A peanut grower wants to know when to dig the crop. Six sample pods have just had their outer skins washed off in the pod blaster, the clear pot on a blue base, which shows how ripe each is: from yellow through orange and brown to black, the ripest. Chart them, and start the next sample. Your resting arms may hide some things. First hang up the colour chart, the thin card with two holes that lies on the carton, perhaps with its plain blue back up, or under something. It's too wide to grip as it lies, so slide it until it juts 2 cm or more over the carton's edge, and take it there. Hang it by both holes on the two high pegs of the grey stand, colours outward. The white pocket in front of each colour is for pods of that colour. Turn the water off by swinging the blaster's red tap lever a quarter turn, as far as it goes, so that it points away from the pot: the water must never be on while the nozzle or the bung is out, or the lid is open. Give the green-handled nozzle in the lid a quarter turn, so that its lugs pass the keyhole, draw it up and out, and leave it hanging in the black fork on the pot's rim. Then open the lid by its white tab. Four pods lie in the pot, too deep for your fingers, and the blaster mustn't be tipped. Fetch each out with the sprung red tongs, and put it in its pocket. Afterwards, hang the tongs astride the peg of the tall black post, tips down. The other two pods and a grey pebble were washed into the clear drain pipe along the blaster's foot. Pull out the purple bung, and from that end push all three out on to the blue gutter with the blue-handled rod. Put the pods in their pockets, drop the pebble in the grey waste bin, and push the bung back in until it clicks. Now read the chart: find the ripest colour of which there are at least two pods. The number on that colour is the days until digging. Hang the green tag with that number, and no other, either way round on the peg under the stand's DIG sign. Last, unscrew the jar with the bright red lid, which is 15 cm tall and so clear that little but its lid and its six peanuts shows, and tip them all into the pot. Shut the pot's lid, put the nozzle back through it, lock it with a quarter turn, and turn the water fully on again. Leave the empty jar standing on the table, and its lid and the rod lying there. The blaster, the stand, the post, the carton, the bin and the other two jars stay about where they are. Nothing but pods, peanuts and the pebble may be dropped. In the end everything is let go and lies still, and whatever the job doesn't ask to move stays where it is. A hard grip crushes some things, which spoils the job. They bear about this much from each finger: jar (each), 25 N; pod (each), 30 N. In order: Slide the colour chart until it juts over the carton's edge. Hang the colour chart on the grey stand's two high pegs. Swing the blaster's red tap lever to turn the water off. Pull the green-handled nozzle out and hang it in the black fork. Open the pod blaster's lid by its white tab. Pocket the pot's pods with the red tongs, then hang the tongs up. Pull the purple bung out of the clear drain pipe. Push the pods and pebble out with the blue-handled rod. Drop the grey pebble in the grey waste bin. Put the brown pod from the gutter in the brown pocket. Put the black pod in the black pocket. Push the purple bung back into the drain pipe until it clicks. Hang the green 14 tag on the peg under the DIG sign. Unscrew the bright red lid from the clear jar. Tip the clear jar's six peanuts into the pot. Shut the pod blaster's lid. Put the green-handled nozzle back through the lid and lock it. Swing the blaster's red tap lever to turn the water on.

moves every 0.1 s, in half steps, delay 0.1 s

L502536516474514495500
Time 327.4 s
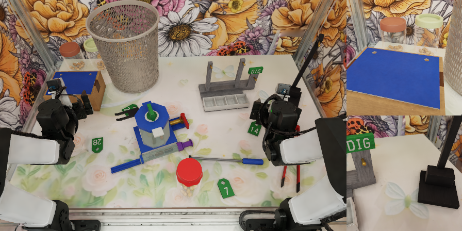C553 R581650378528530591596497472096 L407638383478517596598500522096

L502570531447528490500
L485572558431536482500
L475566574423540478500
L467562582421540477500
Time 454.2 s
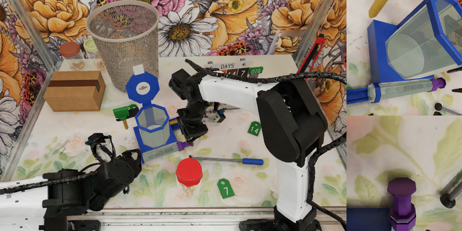C553 R505663352483598496533502406038 L464648331526552581580441512050

hold
hold
hold
hold
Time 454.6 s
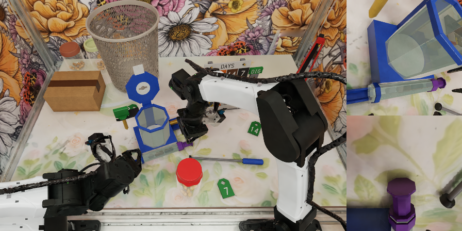C553 R505663352483599496533502406038 L464648331526552581580441512050

hold
hold
hold
hold
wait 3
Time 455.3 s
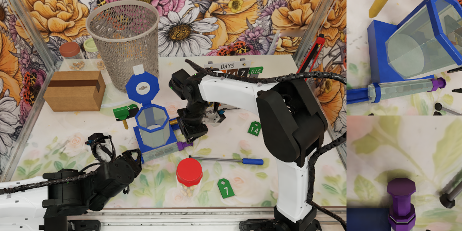C553 R505663352483599496533502406038 L464648331526552581580441512050

hold
hold
hold
hold
hold
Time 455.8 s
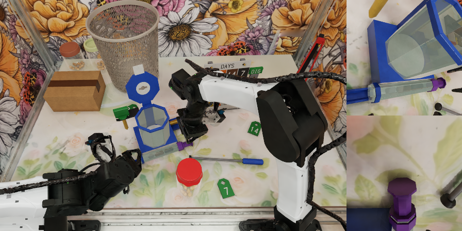C553 R505663352483598497533502406038 L464648331526552581580441512050

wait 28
L496514495496518522500
L491528490489536543500
L486536487484552561500
L484536486482560568500
L487528485482570568500
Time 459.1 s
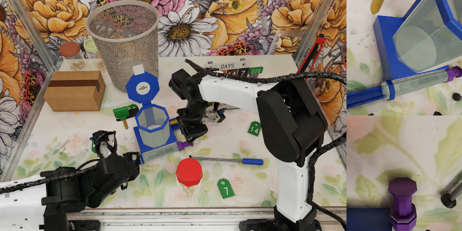C553 R505663352483598497533502406038 L462652330526561575590457503050

L494522485481576564500
L494522485483584557500
L495524483484592552500
L493524483483596544495
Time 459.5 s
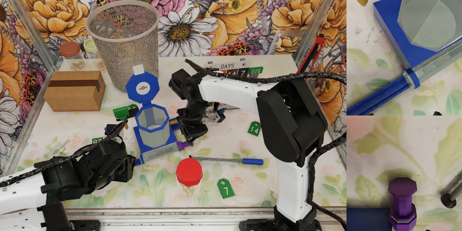C553 R505663352483598497533502406038 L458656330526575561596486477050

L495520483485600535495
L501516487489604526495
L503514489491606519500
L504512493498604509500
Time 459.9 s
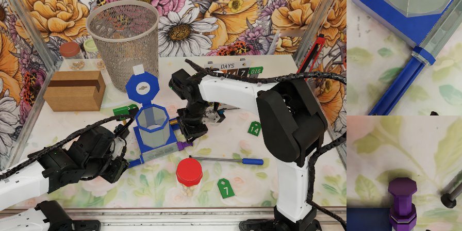C553 R505663352483598497533502406038 L453661330530586542582500442045

L503508497506602498500
R497500503 L502504499511590488500
R495500505503500503500 L501504502514580482500
R493518510 L502510508514564482500
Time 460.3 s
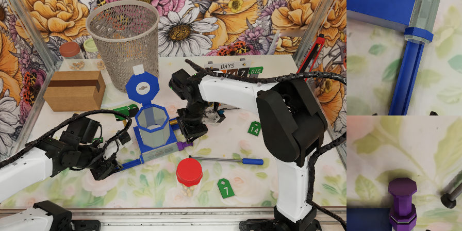C553 R505663352483598496533502406038 L449664332540588527554502416044

R491534511505500505500 L503518512512550482500
R495550505 L512528511510532485500
R502556499 L515534510507516488500
R503552495498500499500 L519540495501510489500
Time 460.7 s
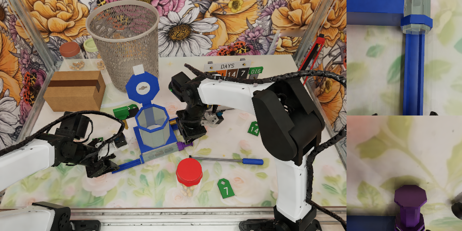C553 R504668353482598498533504406038 L447669334547586521537502407044

R505544495498500499500 L517544487493506491500
R505530495 L517528487495504491500
R505518495 L516512491497504490500
R503508497 L517500493499504490500
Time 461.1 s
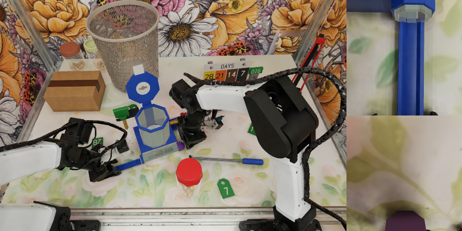C553 R505673353483598497533503406038 L446675333547586519536500407044

R503506497 L514500492497504490500
R503506497 L514500490495504491500
R505506495 L513500488495504491500
R505506495 L511500488496502493500
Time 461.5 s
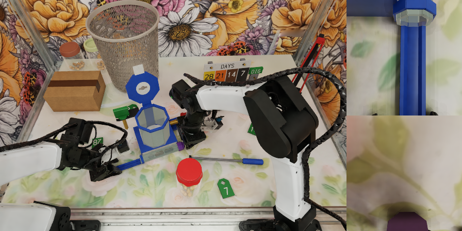C553 R504674353482598497533503406038 L447675333548585519536501407044

R503504497 L508500492496502495500
L505500495
L503500495
hold
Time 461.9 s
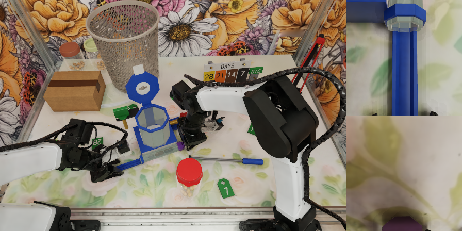C553 R505674352483598497533503406038 L449675332551584518534499406044

hold
hold
hold
R500498500500500500473 L498500499500500500484
R500498500500500500473 L496500501500498500484
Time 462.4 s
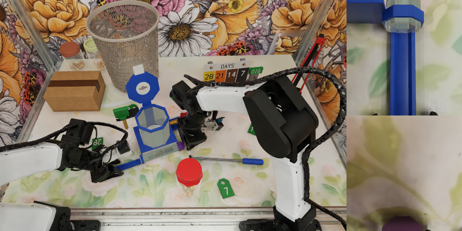C553 R505674352483598497533503406032 L449675332551584518534499406041

R500500500500500500485 L496500501500498500476
R500498500500500500493 L494500502500498500485
R500498500500500500494 L496500501500500500492
R500498500500500500494 L496500499500500500494
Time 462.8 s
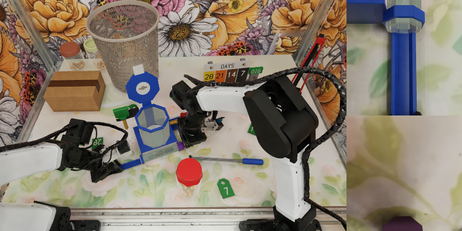C553 R505674352483598497533503406018 L449675332551584518534499406020

R500498500500500500504 L496500499500500500494
L496500499500500500494
R511500503500498500490 L496500499500500500504
R523500506500496500504
R533498507
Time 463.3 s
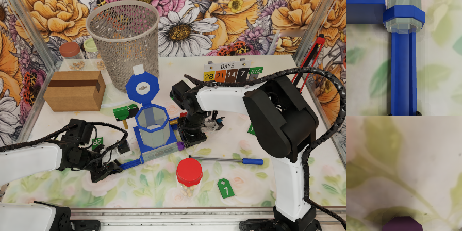C553 R505674352483598497533503406018 L449675332552584518535499406020

R546498510
R560496514499498496500
R576496518500500492500
R576496535502502485500
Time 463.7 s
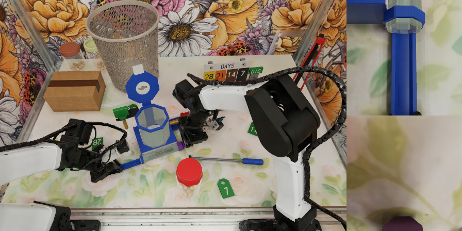C553 R505674352478597494536502407018 L449675332552583518535498406020

R572496550504506476500
R556496567506508476500 L499502502501500504517
R523496575509504481500 L498500501499498502517
R502504551507498488500 L498502494497498503512
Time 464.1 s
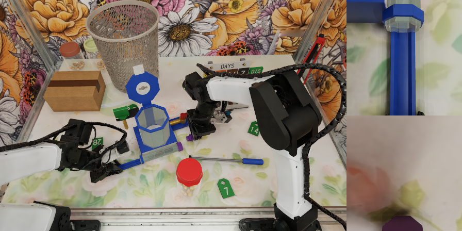C553 R513673361483598496531502405018 L448675332552584517534498406030

R495510533504496491500 L497504488493500504500
R500508515502496491500 L503478481491504498500
R502506508500496494490 L509452473490508493500
R504502501503496495504 L511414474504512470500
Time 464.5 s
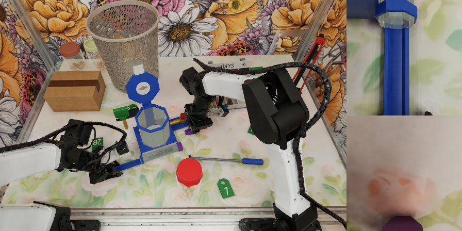C553 R512675367485599498531503405018 L448674330551584515534497406036

R504502501501496496500 L514386475514514446500
R504502501501496496500 L506384476523512433500
R504502501501496496500 L506386476526512430500
R504502501501496496524 L507400479524512439500
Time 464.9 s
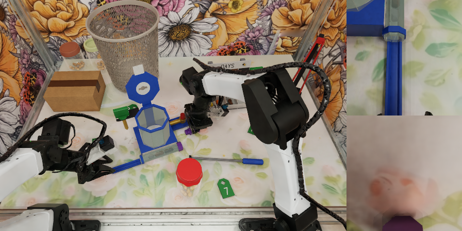C553 R512674367486599498532503405018 L445661328566572522534497406036

R504502501501498496524 L506408484524510445500
R502502499501498496515 L501424496519506457500
L493438506515500467500
R499498496498500499500 L500456506512502476500
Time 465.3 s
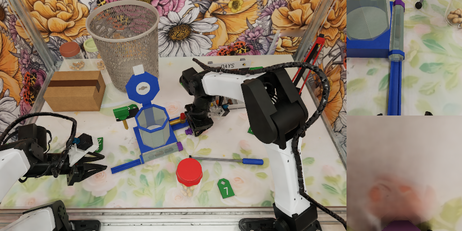C553 R513675367488599498533502406040 L442651327579554529535498407036

R501498489 L505466505510502483500
R504470486496502499500 L509474502507504488500
R506444486495502497500 L507476504506502490500
R530418475498512501500 L506478507506502490500
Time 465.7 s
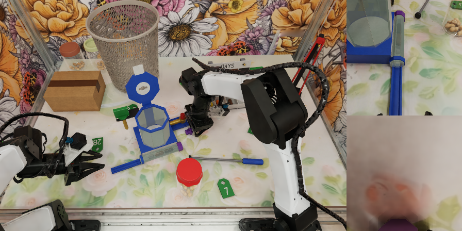C553 R513674366490599496533500406040 L442649326582550530535498406036

R552398464505520505500 L507478509506502490500
R591404441506530507500 L504480507504500493500
R617416428507536509500 L504488505
R633452421504540507500 L502494501
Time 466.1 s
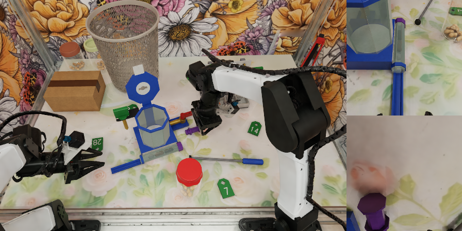C553 R521662360489599498528501404040 L442647327583546530535499406036

R632478417504540507500
R617502421504536507500
R606514433506532507500
R585522449508526508500
